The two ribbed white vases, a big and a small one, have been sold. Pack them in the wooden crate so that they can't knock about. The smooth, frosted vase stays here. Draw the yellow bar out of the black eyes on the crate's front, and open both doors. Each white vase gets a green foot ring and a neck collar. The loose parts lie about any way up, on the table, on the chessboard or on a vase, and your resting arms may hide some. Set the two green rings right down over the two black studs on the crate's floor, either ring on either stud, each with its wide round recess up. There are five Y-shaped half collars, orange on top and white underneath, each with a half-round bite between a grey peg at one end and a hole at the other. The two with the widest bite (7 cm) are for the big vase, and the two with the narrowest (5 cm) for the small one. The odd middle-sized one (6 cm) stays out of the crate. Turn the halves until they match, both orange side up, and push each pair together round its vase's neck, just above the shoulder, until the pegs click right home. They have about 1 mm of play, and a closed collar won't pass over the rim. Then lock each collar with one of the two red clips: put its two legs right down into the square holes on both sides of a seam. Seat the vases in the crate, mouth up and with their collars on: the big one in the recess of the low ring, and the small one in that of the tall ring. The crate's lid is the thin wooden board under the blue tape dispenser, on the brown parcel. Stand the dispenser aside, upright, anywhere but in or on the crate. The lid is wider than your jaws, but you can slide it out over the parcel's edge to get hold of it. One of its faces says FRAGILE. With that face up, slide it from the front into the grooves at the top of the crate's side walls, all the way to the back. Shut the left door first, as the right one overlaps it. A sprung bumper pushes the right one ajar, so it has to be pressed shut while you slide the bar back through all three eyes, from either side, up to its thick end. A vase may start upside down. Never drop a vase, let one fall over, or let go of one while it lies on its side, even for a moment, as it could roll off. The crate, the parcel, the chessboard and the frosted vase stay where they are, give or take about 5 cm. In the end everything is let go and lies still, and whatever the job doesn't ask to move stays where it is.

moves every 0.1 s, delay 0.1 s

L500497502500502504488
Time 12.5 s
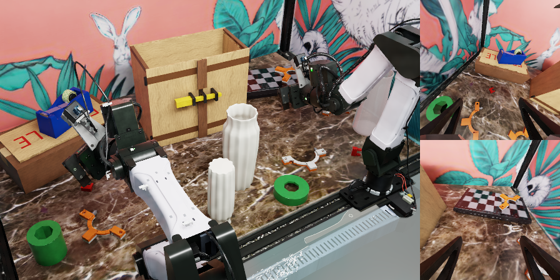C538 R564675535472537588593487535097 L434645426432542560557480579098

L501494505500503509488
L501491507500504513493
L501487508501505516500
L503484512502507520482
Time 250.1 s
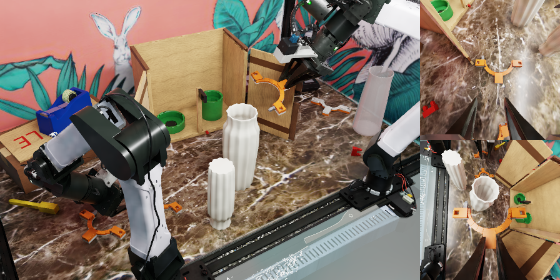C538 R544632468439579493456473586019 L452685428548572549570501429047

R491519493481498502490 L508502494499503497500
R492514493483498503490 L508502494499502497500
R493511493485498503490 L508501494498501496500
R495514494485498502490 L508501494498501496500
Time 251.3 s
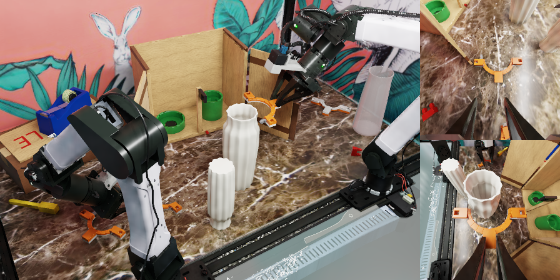C538 R541645469436573475459494591019 L452686428548572549568504427047

R500503493493498499490 L509501494498500495500
R500503493493498499490 L509501494497500495500
R501503493493498498490 L509501494497500495500
R501503493493498498490 L509501494498500495500
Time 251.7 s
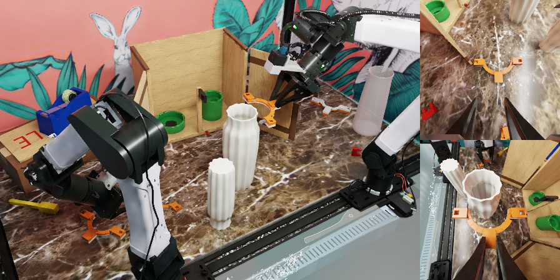C538 R540645469435572475459495591019 L452686428548572549568504427047

R501503493493498498490 L509501494498500495500
R501503493493498499490 L509501494498500495500
R502502492493498499490 L509501494498500495500
R501502492493498499490 L509501494498500495500
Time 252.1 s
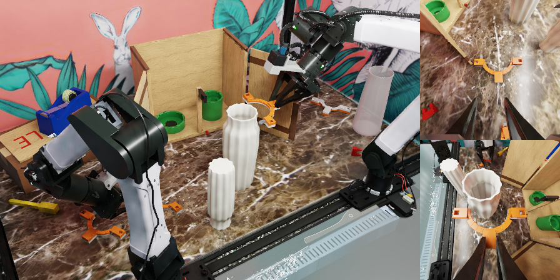C538 R540646469436572475459495591019 L452686428548572549568504427047

R502503492494498498490 L508500494498500496500
R502503492494498498490 L507499495498500496500
R502503492494498498490 L505499497499501497500
R502503492494498498490 L504499498
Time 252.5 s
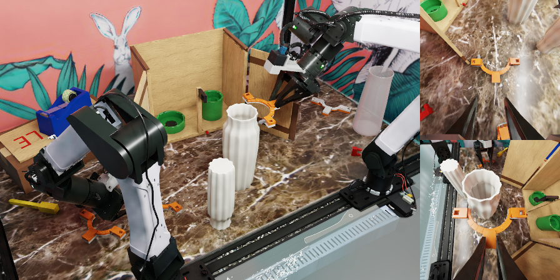C538 R540646469435572475459495591019 L453687427550572548568501427047

R502503493494498498490 L503499498
R502503493494498498490 L503498499
R502502494495498499490 L503498499
R502501495496499499490 L503498499
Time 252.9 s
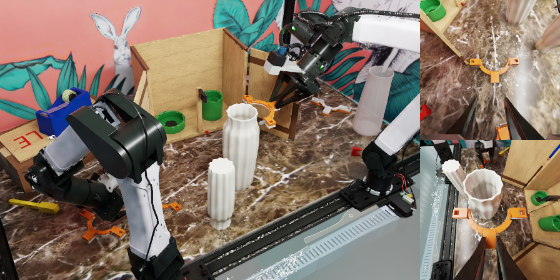C538 R540646468436572472458498591019 L453687427551572548568501427047

R502501495497499499490 L503498499
R502501496497499499490 L503498499
R502501496497499499490 L503498499
R502501496497499499490 L502498499
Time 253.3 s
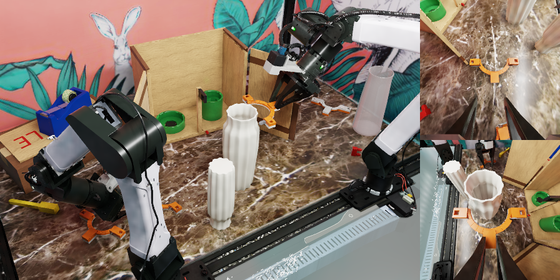C538 R540646468436572472458498591019 L454687426551572548568501426047

R502501496497499499490 L502498500
R502501496497499499490
R502501497
R501501498
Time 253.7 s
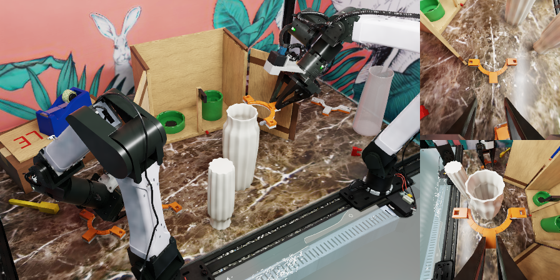C538 R540646467436571471458500591019 L454687426552572547568500426047

hold
hold
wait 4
L504500508501498500500
L508502515503496500500
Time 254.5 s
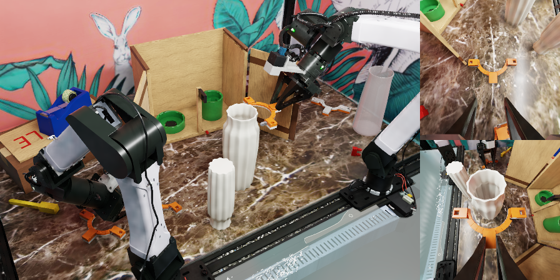C538 R541646467437571470458501591019 L454687426552571547568499427047

L512505516504496500500
L514506516505496500500
L509509515504497500500
L507511515503498500500
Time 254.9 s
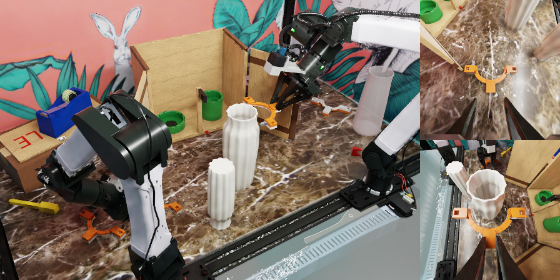C538 R541646467437571470458501591019 L460689429553570548569498428047

L505512513
L506513511501499500500
L505511509
L502509509
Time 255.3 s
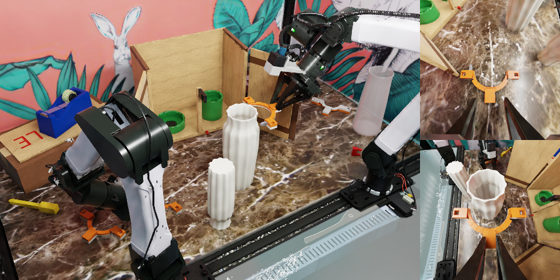C538 R541646467437571470458501591019 L463691431554569549569497428047

L501507508
L501507507
L502507506
L503507505
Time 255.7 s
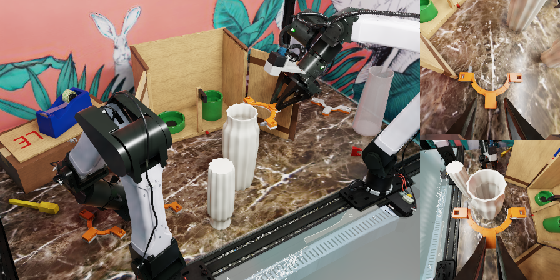C538 R541646467437571470458501591019 L464693433553569549570497428047

L500508503501500502500
L497508501500501503500
L493508499500501505500
L493508499500501505500
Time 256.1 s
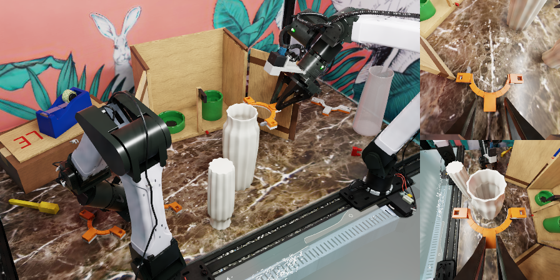C538 R541646467437571470458501591019 L464694433553569549570497428047

L493507500500501505500
L494507500500501505500
L494506500500501505500
L494506500500500505500
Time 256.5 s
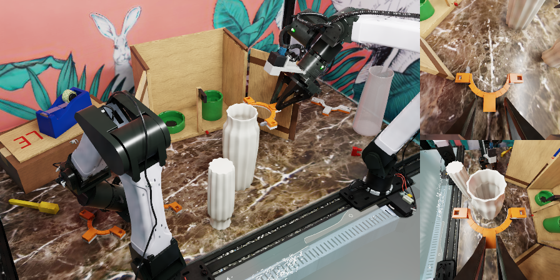C538 R541646467437571470458501591019 L464694433554569549569498428047

L494506500499500504500
L494506500499500504500
L494506500499500504500
L494506500499500504500
L494506500499500504500
L495505500500500504500
L496504500
L497502500
